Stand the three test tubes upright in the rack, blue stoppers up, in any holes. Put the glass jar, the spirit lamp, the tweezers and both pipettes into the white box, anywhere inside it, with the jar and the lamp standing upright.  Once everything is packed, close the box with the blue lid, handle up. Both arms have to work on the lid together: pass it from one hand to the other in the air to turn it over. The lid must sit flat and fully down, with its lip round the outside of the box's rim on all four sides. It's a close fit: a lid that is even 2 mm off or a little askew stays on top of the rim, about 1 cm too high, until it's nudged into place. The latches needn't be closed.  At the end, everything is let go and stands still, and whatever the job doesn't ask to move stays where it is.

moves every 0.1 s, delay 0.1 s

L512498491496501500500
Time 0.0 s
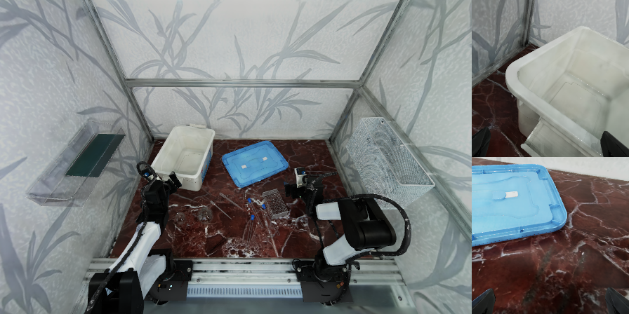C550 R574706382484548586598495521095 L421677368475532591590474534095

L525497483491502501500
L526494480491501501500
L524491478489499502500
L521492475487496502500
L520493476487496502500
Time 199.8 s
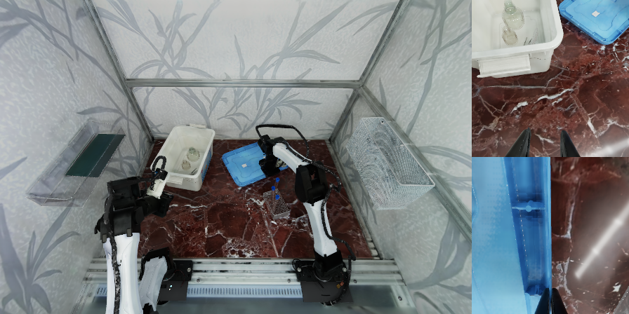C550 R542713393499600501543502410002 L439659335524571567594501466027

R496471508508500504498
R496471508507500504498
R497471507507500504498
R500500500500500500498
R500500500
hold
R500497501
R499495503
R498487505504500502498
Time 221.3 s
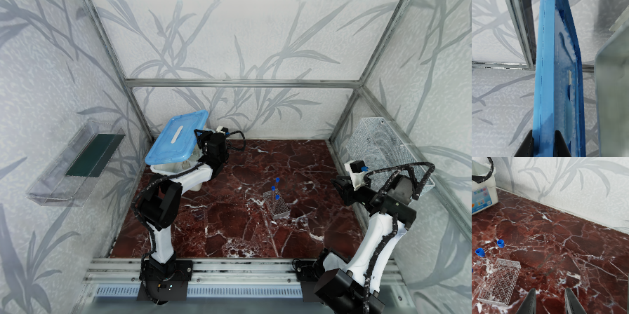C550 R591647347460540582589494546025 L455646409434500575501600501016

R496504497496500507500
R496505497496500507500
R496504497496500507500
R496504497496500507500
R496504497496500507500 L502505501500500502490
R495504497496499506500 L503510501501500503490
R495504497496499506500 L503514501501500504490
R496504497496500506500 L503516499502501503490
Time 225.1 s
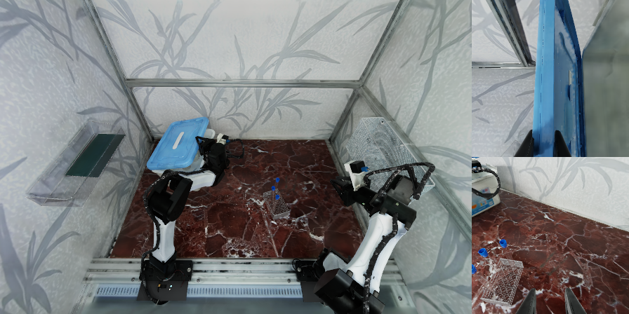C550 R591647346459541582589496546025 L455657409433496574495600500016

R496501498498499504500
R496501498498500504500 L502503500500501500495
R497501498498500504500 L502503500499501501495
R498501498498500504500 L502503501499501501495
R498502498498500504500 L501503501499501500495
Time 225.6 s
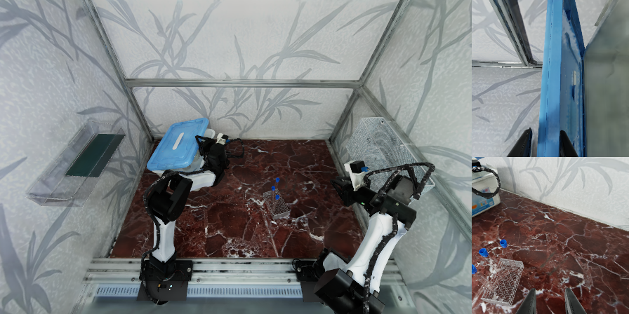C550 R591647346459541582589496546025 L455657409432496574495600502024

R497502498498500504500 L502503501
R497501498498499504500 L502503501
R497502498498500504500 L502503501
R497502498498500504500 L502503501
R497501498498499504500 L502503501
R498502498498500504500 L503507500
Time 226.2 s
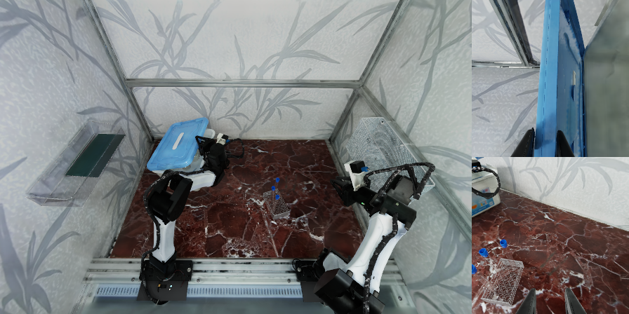C550 R591647346459541582589496546025 L455657409432496574495600502020

R497502498498500504500 L505510500
R496501498499499504500 L507515500499501499500
R497502498498499504500 L509518499499501498500
R498502498498500504500 L509518498
R497502498498500504500 L508516498500500497500
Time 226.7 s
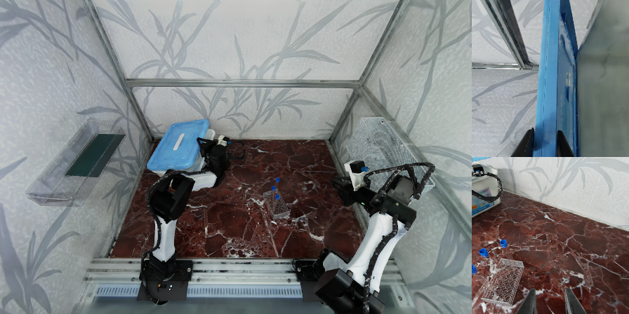C550 R591647346459541582589497546025 L457661409433497574496600500020

R496501498498499504500 L506513498
R497502498498499504500 L505511497
R497502498498500504500 L505510497500499498500
R497501498498500504500 L505510497
R497501498498499504500 L505510497
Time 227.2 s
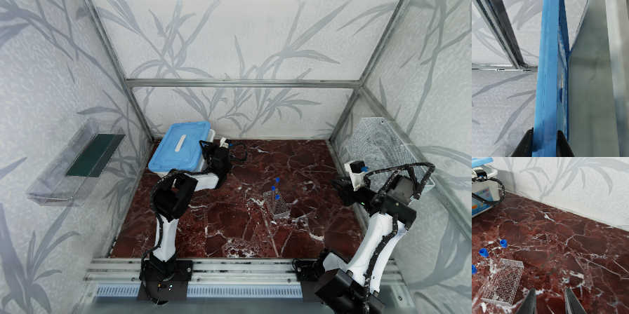C550 R591647346459541582589497546025 L459665409434499575499600501020

R498502498498500504500 L504510497499499498500
R497501498499500503500 L503507497
R496501498498499504500 L502505497
R497502498498499504500 L501502497
R498502498498500504500 L501501497
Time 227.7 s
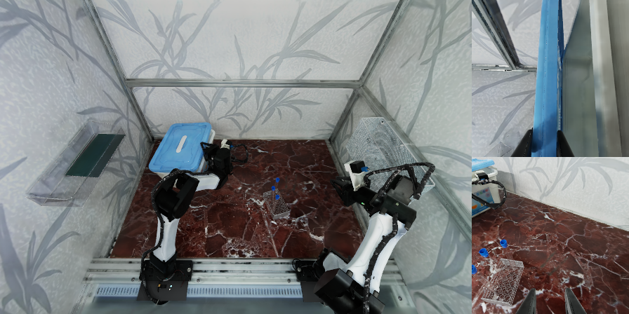C550 R591647346459541582589497546025 L460668409434500575500600500020

R497501498498500504500 L501501497
R497501498498499504500 L501500497
R497502498498499504500 L501500497
R497501498499500503500 L501500498
R497501498498499504500 L501500498
R497502498498499504500 L501500498
R497502498498500504500 L501500497
R497501498499499504500 L501500497
R497501498499499503500 L501500498
R497502498498499504500 L501500498
R497502498498500503500 L501500496500501499495
R497501498498500503500 L501500494500503499495
R497502498498500503500 L501500493500504498495
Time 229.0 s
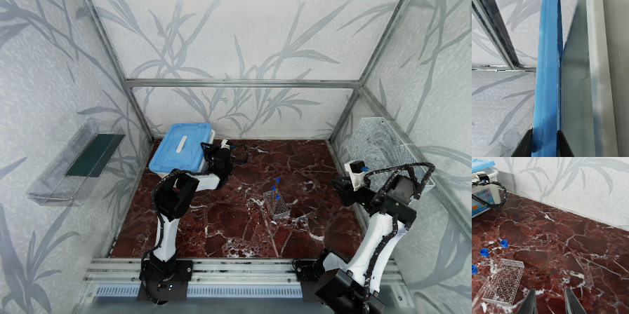C550 R591647346459541582589497546025 L460668409434501575500600499020

R498502498498500504500 L500498492500505497506
R499502498498500504500 L503495493501504497500
R498502498498500504500 L505496494501503497500
R497502498498499503500 L506496496501502498500
R497502498498499503500 L508496495501502498500
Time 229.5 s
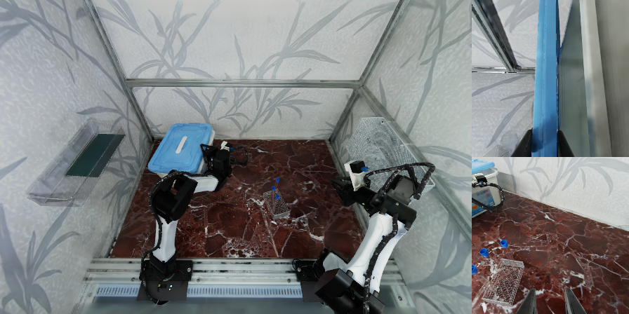C550 R591647346459541582589497546025 L459669407436502577501600498020

R497502498498500503500 L510496495501502498500
R497501498498500503500 L511495495501502498500
R498502498498500503500 L508495496
R499502498498500504500 L505494497
R498502498498500504500 L504494498
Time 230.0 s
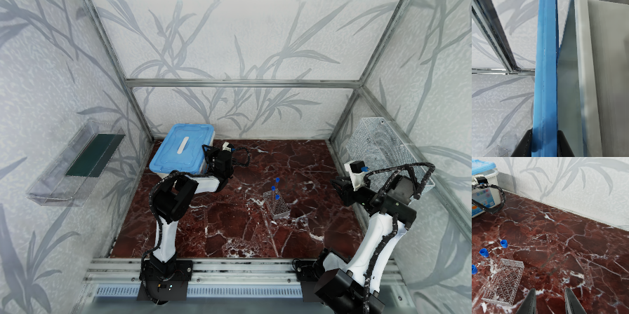C550 R591647346459541582589497546025 L461669407437502578501600498020

R497502498498500503500 L504494498
R497502498498500503500 L504494498
R498502498498500503500 L504494498
R499502498498500504500 L504494498
R498502498498500504500 L503494498
R497502498498500503500 L503493498
R497502498498500503500 L501494499
R498502498498500504500 L501494499
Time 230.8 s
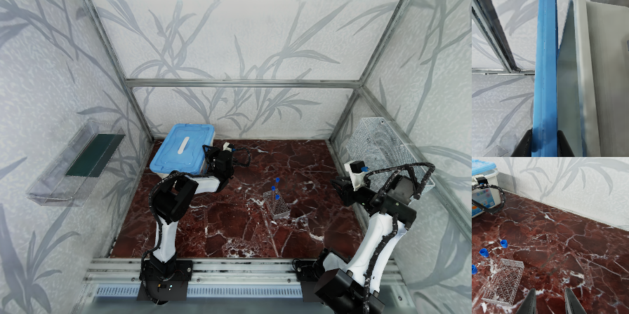C550 R591647346459541582589497546025 L462669406437503578502600498020

R499503499498500504500 L501494499
R498502499498500504500 L501494499
R497502498498499503500 L501494499
R498502498498500503500 L501494499
R498502498498500503500 L501494499
R497501498498500504500 L500495500
R498502498498500503500 L500495500
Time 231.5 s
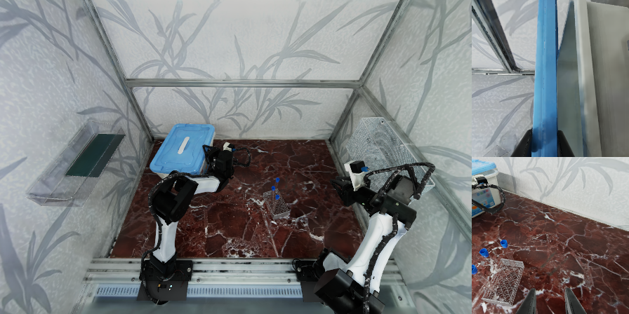C550 R591647346459541582589497546025 L462669406437503578502600498020

R498502498498500503500 L500495500
R498502498498500503500 L500495500
R498502498498500503500 L500495500
R498502498498500504500 L500495500
R498502498498500503500 L500495500
R497502498498500503500 L500496500
R497501498499499503500 L500497500
R498502498498500503500
R498502499498500503500
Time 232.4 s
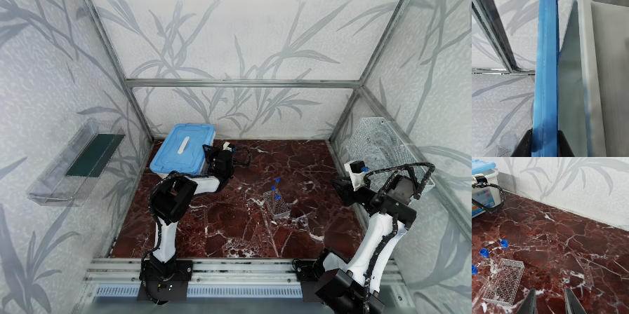C550 R591647346459541582589497546025 L462668406437503578502600499020

R497502498498500503500
R498502498499500503500
R498502498498500503500
R498502499498500504500
R498502499498499504500 L501499500500501499500
R498502498498500503500 L503499499500502498500
R497501498499499503500 L503499500
R497501498499500503500 L503500500
R497501498499500503500 L502503501
R498502499499500503500 L502504501
R498502499498500503500 L502504501
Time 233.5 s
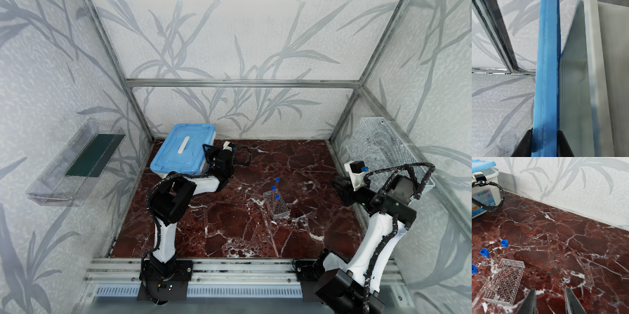C550 R591647346459541581589497546025 L463667406438503578503600499020

R498503499498500503500 L502504501
R498502499498500503500 L502504501
R499502499498500503500 L502504501
R499502499498500503500 L502504501
R499502499498500503500 L502504501
R498501498499500503500 L502504501
R498501498499500503500 L501504501
R497501498499499503500 L501504501
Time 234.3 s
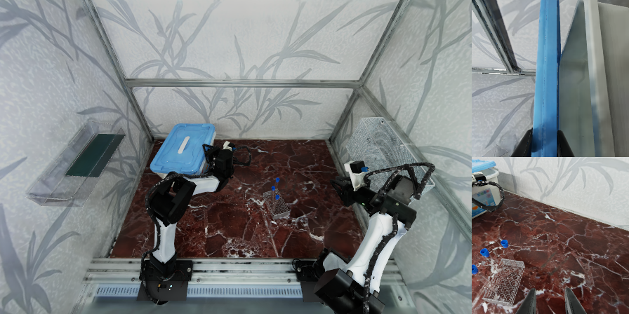C550 R591647346459541581589497546025 L463667405438503579504600499020

R498502499498500503500 L501503501
R498502499499500503500 L501502501500501500514
R497501498499500503500 L501501501500501500511
R498502499499500503500 L500499501499500501506
R498502499498500503500 L496498501
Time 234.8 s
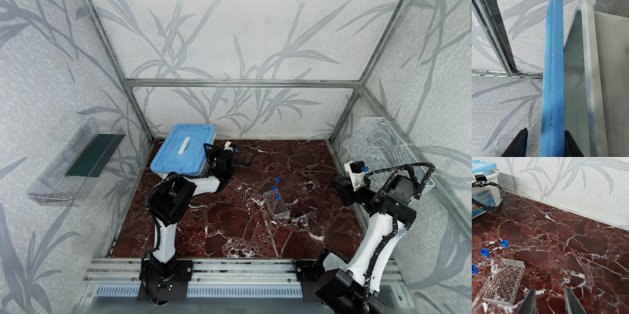C550 R591647346459541581589497546025 L465667406440504580506600500031

R499503499498500503500 L498497500499498502500
R499502499498500503500 L501496499
R498502499498500503500 L505496498500499502500
R498502499499499503500 L506496497
R498501499499500503500 L505497498499498502500
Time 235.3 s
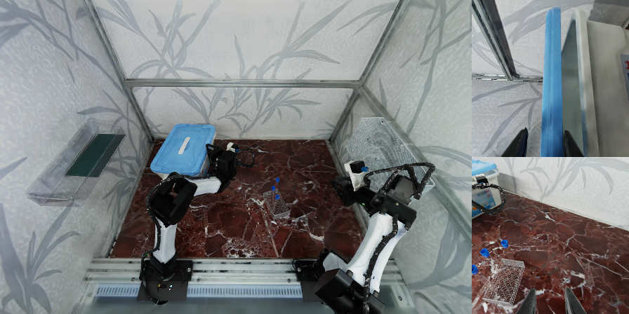C550 R591647346459541581589497546025 L468668405443504582506600499031

R498501499499500503500 L504497498499498502500
R497501498499499503500 L504499499499498502500
R498502499498500503500 L502502498498497503500
R498502499499500503500 L503503496498498503500
R498501498 L504503495498499504500
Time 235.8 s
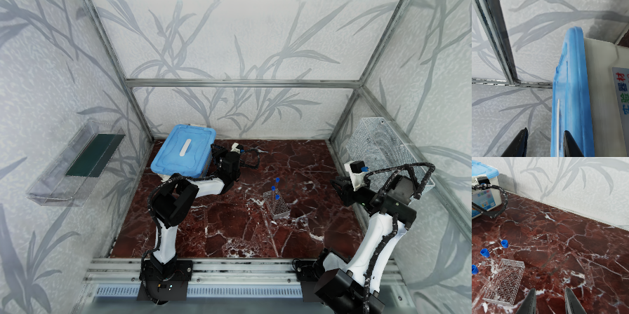C550 R591647346459541581589497546025 L473666404447504584508600500031

R499502499499500503500 L505502491498501504500
R498502499498499503500 L503501489498502504500
R498502499498500503500 L501500488498503504500
R498502499499500503500 L496499491498500504500
R498501499499500503500 L495499493498500504500
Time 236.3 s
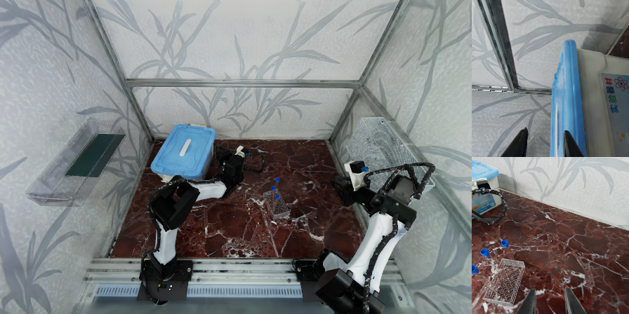C550 R591647346459541581589497546025 L479666400452504588508600500031

R498502499499500503500 L494501494498500504500
R498502499498500503500 L495503493498500505500
R498502499499500503500 L496503492498501505500
R499502499498500503500 L496502492498501505500
R499502499498500503500 L496501493498501505500
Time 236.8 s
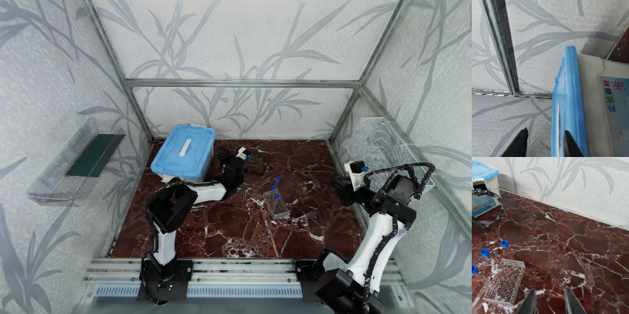C550 R591647346459541581589497546025 L481665398457504590508600500031

R499502499498500503500 L493500495498499504500
R498501499 L491502498498498505500
R498501498 L489505499498497505500
R498501498 L489507499497496506500
R498501498 L489506499497496505500
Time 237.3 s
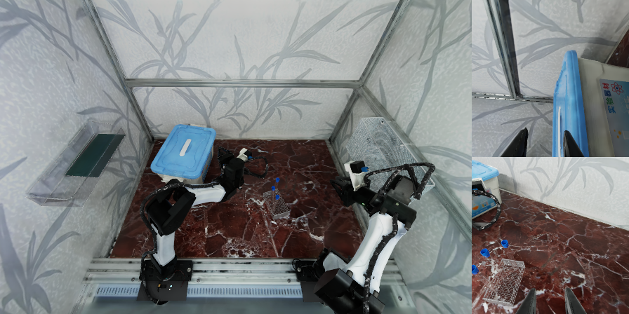C550 R591647346459541581589497546025 L483663397460504591509600500031

R498501499 L489506499498496505500
R498501499 L489506499497496505500
R498501499 L489506499498496505500
R498501498 L489506499498496505500
R498501498 L489506499498496505500
R498501499 L489506499498496505500
R498502499499500503500 L489506499498496505500
R499502499499500503500 L490505500498496505500
R499502499499500503500 L492504500498497504500
R499502499498500503500 L494503500499497502500
R498502499499499503500 L495503500499497502500
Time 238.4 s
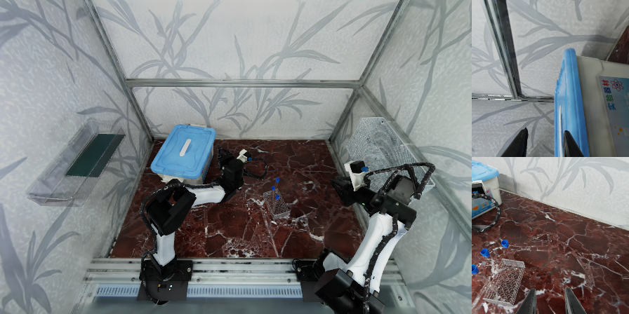C550 R591647346459541581589498546025 L482664396460503591505600499031

R498502499499499503500 L495503500
R497501499 L495503500
R498501498 L495504500
R498501498 L495504500
R498501498 L496504500
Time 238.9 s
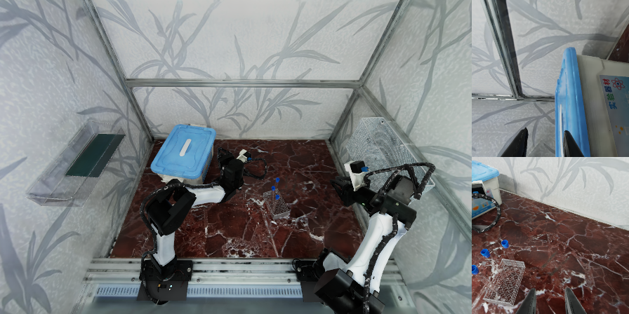C550 R590647346458541581589498546025 L482664396459503591505600499031

R498501499 L496504500
R498501499 L496504500
R498501499 L497504501
R499501499 L497504501
R499502499 L497504501
R499502499 L497504501
R499501499 L497504501
R499502499 L497504501
R499502499 L498504501
R499502499 L498504501
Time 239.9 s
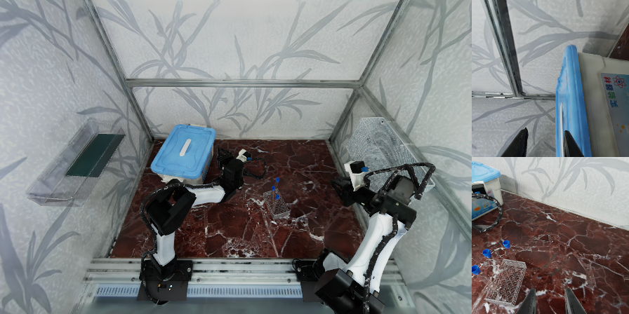C550 R590647346458540581588498547025 L481664396458503591504600499031

R499502499 L499504500
R499502499 L500504500
L500504500
L500503501
L500503501
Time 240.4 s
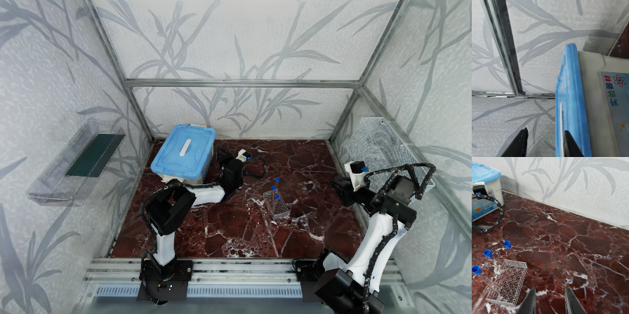C550 R590647346457540581588499547025 L481664396457503590504600499031

L500503501
L500503501
L501503501
L501503501
L501503500
L501503501
L501503500
L501503500
L501503501
L501503501
L501503500
L501503501
L501503500
L501503500
L501503501
L501503501
L501503501
L501503501
L501503500
L501503500
hold
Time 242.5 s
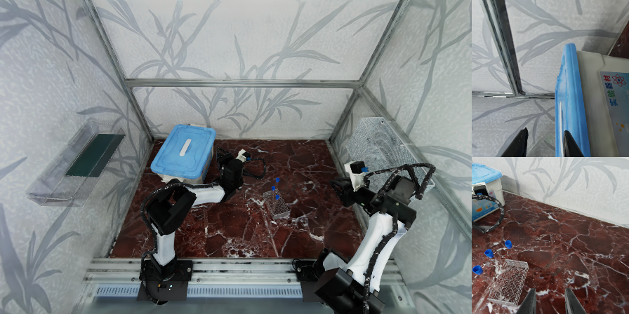C550 R590647346457540581588500547025 L481664396457503590504600498031

done
